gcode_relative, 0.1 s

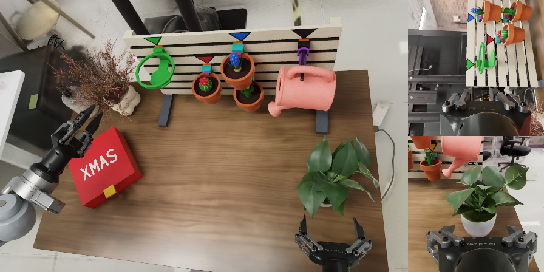R 275 -267 110, 85 0 -53, 0 -100 0, 100. L 456 276 285, 90 -44 -8, -9 1 -100, 34. Camera 162 -186 857, 36 28 -89, 11 -96 -26

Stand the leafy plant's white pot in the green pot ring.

T1 G91 G1 X1.3 Y-0.6 Z-0.6 A0.0 B0.0 C0.0 S101.0
T2 G91 G1 X0.0 Y0.0 Z0.0 A0.0 B0.0 C0.0 S33.6
